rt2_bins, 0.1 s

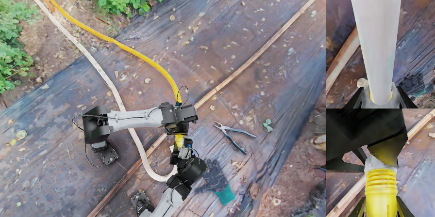R 298 -47 95, 46 68 -57, 74 -65 -19, 42. L 337 -2 99, 13 -27 -95, 71 -65 28, 47. Camera 179 -75 1002, 18 22 -96, 79 -62 0

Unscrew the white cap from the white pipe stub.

0 128 128 128 120 120 128 178 130 129 128 137 137 129 162
